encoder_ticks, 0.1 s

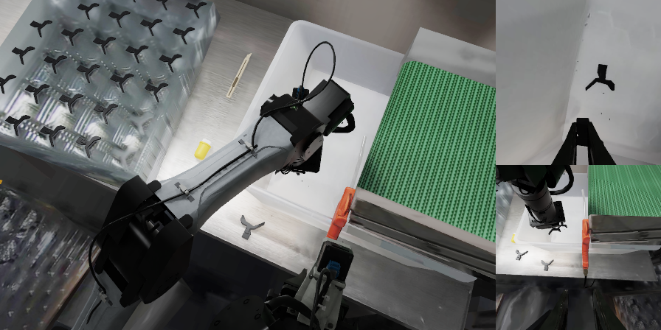R joints 57 69 68 -57 39 45, 241 -54 248, 76 0 -65, 1 -100 1, 29. L joints -24 133 118 -62 -10 -36, 474 49 75, 27 7 -96, 23 -97 0, 13. Camera 151 0 781, 36 15 -92, 38 -93 0
2697,2832,2816,1401,2496,2558,29,1771,3567,3395,1340,1933,1636,13

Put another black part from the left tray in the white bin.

2697,2832,2816,1401,2496,2558,30,1762,3577,3349,1394,1949,1664,7
